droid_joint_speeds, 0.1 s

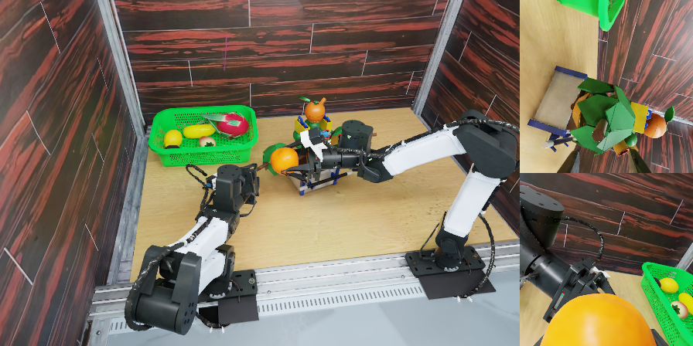R joints 52 91 45 42 -31 -16, 213 107 234, 12 99 -6, 97 -11 24, 65. L joints -22 36 7 18 7 -101, 258 181 158, 86 -47 -20, 28 9 96, 41. Camera -462 256 835, 72 -9 -68, -12 -99 0

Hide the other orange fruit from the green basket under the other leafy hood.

[0.25, 0.06, 0.20, -0.03, 0.77, 0.43, 0.43, -0.04, -0.01, 0.00, 0.01, -0.05, -0.02, 0.57]
